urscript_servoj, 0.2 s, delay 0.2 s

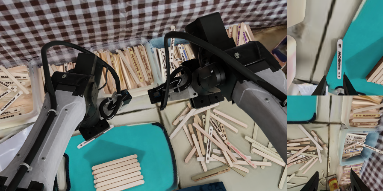R joints 8 103 93 -59 2 -87, 415 -174 179, 36 3 -93, 93 9 36, 50. L joints -21 127 104 -65 0 49, 412 77 64, 5 0 -100, -93 -36 -5, 26. Camera 147 6 758, 42 -10 -90, -22 -97 1
servoj([0.1407, 1.8038, 1.6187, -1.0251, 0.0264, -1.5243]) # right
rq_move(117) # right
servoj([-0.3627, 2.2120, 1.8175, -1.1316, -0.0069, 0.8482]) # left
rq_move(183) # left

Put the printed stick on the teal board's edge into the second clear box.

servoj([-0.3642, 2.2734, 1.7588, -1.0819, 0.0070, 0.8376]) # left
